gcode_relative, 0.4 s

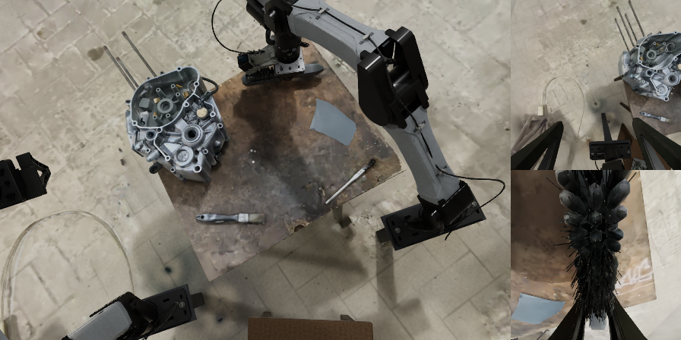R 445 -154 44, 3 1 -100, 98 -20 3, 28. L 277 382 299, 43 -1 -90, -2 -100 0, 92. Camera -3 -3 843, 28 1 -96, -31 -94 -10

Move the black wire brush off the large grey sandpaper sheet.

T1 G91 G1 X0.4 Y0.0 Z0.3 A0.0 B-0.2 C0.1 S0.0
